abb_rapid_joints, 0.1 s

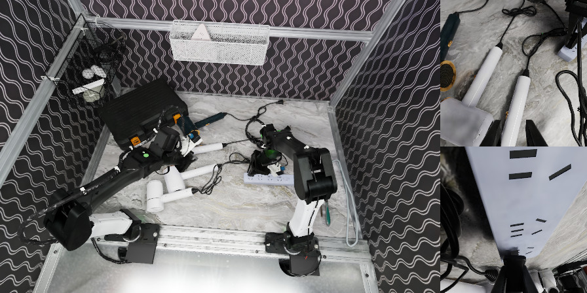R joints 16 107 68 -54 -29 107, 275 -142 50, -19 44 -88, -98 -1 20, 13. L joints -32 69 49 -27 13 12, 269 93 171, 45 -53 -72, -76 -65 1, 26. Camera -163 -30 988, 51 2 -86, 7 -100 1
T_ROB_R: MoveAbsJ [16.3,107.4,67.6,-54.4,-28.9,106.8], vmax, fine, tool0;
T_ROB_R: g_MoveTo 13.4;
T_ROB_L: MoveAbsJ [-31.7,69.4,48.7,-26.5,13.0,11.9], vmax, fine, tool0;
T_ROB_L: g_MoveTo 26.5;

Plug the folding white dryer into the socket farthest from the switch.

T_ROB_R: MoveAbsJ [16.3,108.4,67.7,-53.8,-27.1,106.6], vmax, fine, tool0;
T_ROB_R: g_MoveTo 0.0;
